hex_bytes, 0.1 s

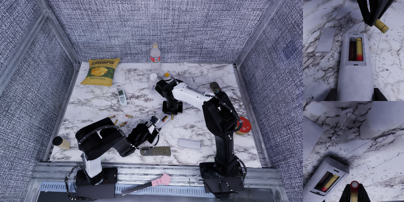R 99 830 405, 9 100 -4, 99 -9 -11, 9. L 4 870 342, 60 51 62, 72 0 -70, 44. Camera 882, -2 86 51, 100 3 0

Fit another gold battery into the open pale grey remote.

7D77AF7F58178569CEFFF800800800800800800C78
